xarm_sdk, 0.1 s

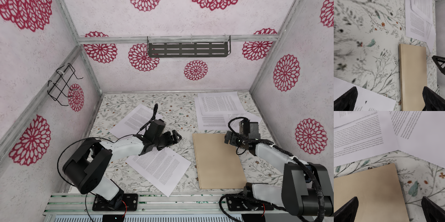R 301 -305 54, 61 2 -79, -21 -96 -19, 94. L 278 34 84, 41 -62 -66, -3 -74 68, 94. Camera -167 57 832, 66 1 -75, 0 -100 -2
right.set_servo_cartesian([300.9, -305.1, 53.9, -166.2, -35.5, -20.6])
right.set_gripper_position(850)
left.set_servo_cartesian([278.4, 33.6, 84.4, 134.5, -18.8, 15.8])
left.set_gripper_position(850)

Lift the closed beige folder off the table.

right.set_servo_cartesian([288.5, -299.7, 60.5, -164.9, -31.0, -21.8])
left.set_servo_cartesian([260.4, -11.3, 96.9, 128.7, -12.8, 11.7])
